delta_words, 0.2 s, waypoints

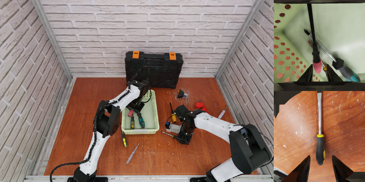R 262 862 356, 0 100 0, 45 0 89, 52. L -23 848 535, -16 98 7, 86 17 -47, 34. Camera 891, 0 77 64, 100 0 0

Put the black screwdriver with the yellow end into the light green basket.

R left 3 down 16 tipnear 1 open 1 L right 1 up 1 away 1 tipaway 0 open 1
